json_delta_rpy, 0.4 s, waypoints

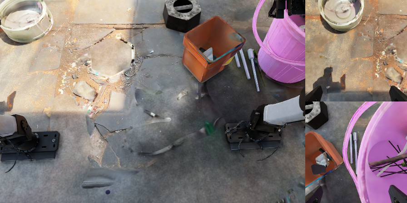R 277 -441 301, 46 2 -89, -1 -100 -3, 95. L 276 440 305, 45 -2 -89, -1 -100 1, 95. Camera -200 -17 781, 40 -3 -92, -5 -100 1

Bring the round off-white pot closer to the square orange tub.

{"left": {"position": {"x": 25.5, "y": -22.4, "z": -12.7}, "rotation": {"roll": -0.1, "pitch": 1.5, "yaw": -5.3}}}
